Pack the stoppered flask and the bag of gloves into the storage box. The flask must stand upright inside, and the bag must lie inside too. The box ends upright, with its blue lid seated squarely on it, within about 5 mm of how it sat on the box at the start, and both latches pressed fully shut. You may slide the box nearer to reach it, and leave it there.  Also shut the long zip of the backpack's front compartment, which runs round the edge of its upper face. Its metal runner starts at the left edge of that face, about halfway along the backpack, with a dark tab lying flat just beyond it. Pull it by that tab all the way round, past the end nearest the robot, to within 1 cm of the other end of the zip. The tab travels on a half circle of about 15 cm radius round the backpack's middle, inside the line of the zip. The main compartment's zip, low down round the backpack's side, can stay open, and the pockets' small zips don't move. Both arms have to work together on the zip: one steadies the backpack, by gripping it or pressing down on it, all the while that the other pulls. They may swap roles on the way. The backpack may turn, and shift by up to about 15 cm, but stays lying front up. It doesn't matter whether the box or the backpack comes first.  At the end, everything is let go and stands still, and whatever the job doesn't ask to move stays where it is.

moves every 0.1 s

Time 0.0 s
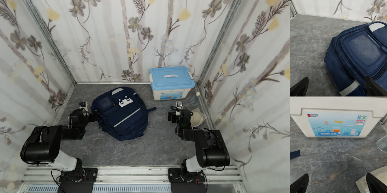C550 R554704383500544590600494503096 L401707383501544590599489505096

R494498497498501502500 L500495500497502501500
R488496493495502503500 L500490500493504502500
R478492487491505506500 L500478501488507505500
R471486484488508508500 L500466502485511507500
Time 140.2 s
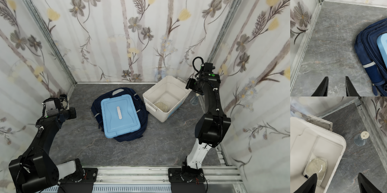C550 R577665400502585553593518468067 L380686369487571569598500519030

R530493514509469487495
R532497517509469487493
R534503518508469487495
R531516517506471489494
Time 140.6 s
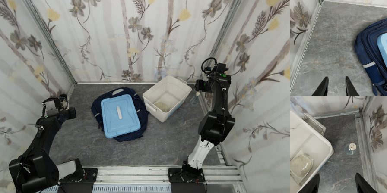C550 R589665401498582557599508493059 L380686369487571569598500519030

R529523517505473490500
R521521517505478493500
R515524520506483495500
R510523522507488496500
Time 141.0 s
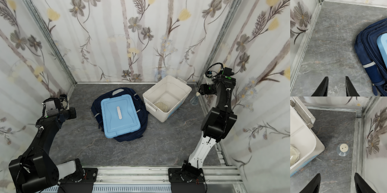C550 R597674402493583555599502510057 L380686369487571569598500519030

R508524522508491498500
R506521519506494499500
R506521518505496500500
R506519518505497500500
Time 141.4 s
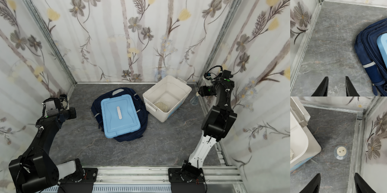C550 R599679404492582556599500514057 L380686369487571569598500519030

R505519516505497500500
R505519515504498501500
R504517514504498501500
R504515514504498501500
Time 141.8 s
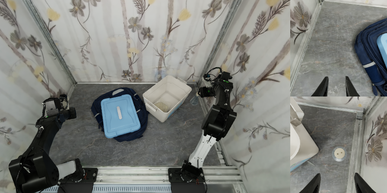C550 R600683406492582557599499515057 L380686369487571569598500519030

R503515513504498501500
R503516513504498501500
R503516512503498501500
R502513511503498502500
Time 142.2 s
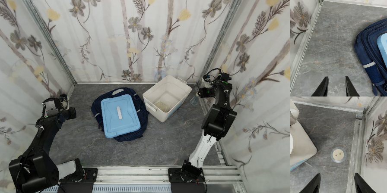C550 R601685407492582557599499515057 L380686369487571569598500519030

R502510510503498502500
R501508510504498501500
R501506510504498501500
R500507509503498501500
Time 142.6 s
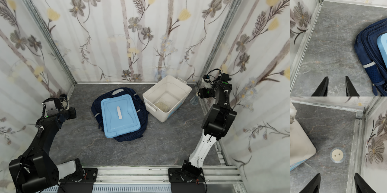C550 R601686407492581558599499515057 L380686369487571569598500519030

R500506509503498501500
R500506507503499501500
R500505505
R500502503
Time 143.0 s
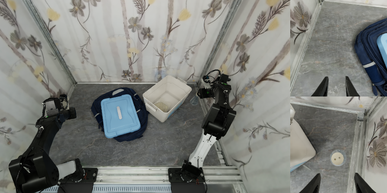C550 R601688409490580559599500517057 L380686369487571569598500519030

R500499502
hold
hold
hold
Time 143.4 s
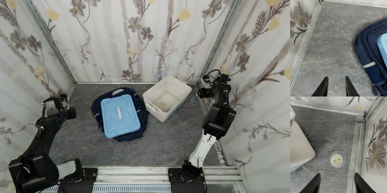C550 R601688410490579560599499517057 L380686369487571569598500519030

hold
R499507501499498501500
R499513503499496501500
R498524506499495500500
R498528509500494500500
R498521508500494499500
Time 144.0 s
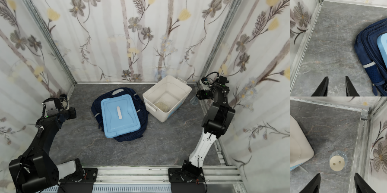C550 R601694410487580559598501520057 L380686369487571569598500519030

R497517510501495499500
R496512511502497499500
R497510511502498499500
R497508508
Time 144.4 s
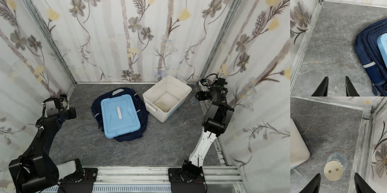C550 R602699413487580559598500522057 L380686369487571569598500519030

R496509507
R494509507
R493509507
R493510507
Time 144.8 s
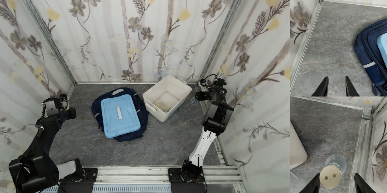C550 R602701414487579559598500522057 L380686369487571569598500519030

R492510507
R493510507
R494507505
R494505504
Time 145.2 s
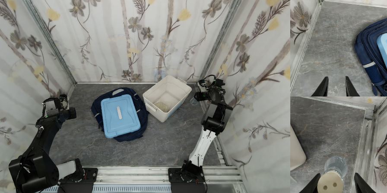C550 R601704415486579559597500523057 L380686369487571569598500519030

R495502503500500500495
R495502502500500500495
R495503502499500500494
R494502502499499500494
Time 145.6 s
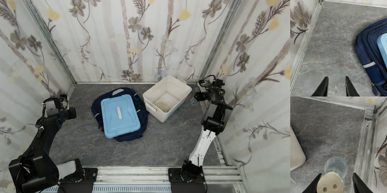C550 R601704416486579559597500523050 L380686369487571569598500519030

R495501502499500500494
R497501501499500500494
R500500500499500500494
R502500500500501499494
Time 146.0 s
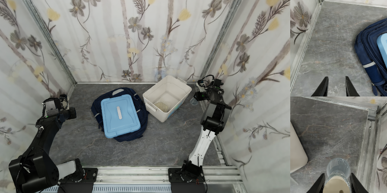C550 R599704416485579559597500524042 L380686369487571569598500519030

R502499499500501499494
R502498500500500499494
R502498500500500499494
R502498500500500499494
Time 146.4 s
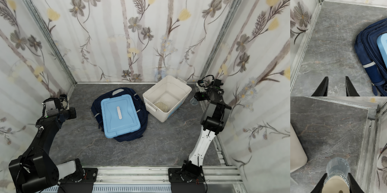C550 R600705416486580559597500523033 L380686369487571569598500519030

R502498500500500499494
R501498500501500500494
R501498500501500500494
R501498500501500500494
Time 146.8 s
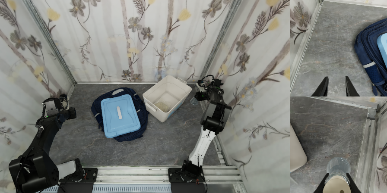C550 R600705416486580558597500523028 L380686369487571569598500519030

R501498501501500500495
R501498501501500500495
R501498501501500500507
R501498501
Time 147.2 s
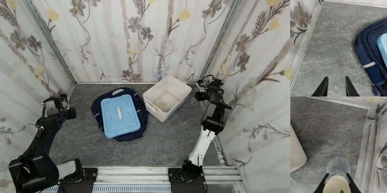C550 R600705416486580558597500523028 L380686369487571569598500519030

R500498501
R500498501
R500498501
R500498501
R500498501
R500498501
R499498501
R499498501
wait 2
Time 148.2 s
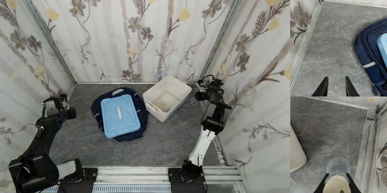C550 R600705416486580559597500523028 L380686369487571569598500519030

hold
R500492499
R500485498
R499472496
R499459495
R498447491502499499500
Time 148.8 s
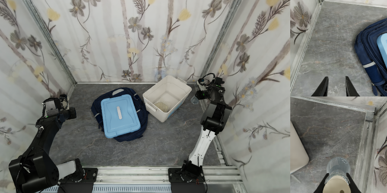C550 R600700416486580559597500523028 L380686369487571569598500519030

R496439487
R494431481505499499500
R494426478507499498500
R493425475508499497500
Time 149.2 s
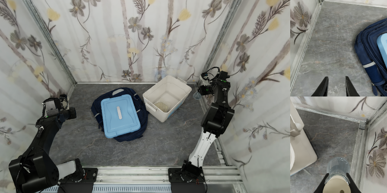C550 R599685414487578562597498523028 L380686369487571569598500519030

R493426476509499497500
R492428477509499497500
R490430476508499497500
R478436477506499498500
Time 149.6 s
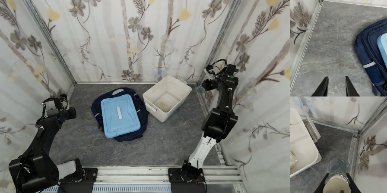C550 R598661408490571570597492522028 L380686369487571569598500519030

R465441478505499499500
R455461482501499500500
R449477489498500501500
R450490493495501501500
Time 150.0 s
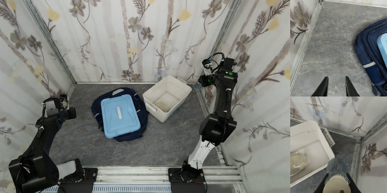C550 R584649405488569572596490526028 L380686369487571569598500519030

R470498494495503501500
R474502494494504501500
R471502495494505501500
R464503496494505500500
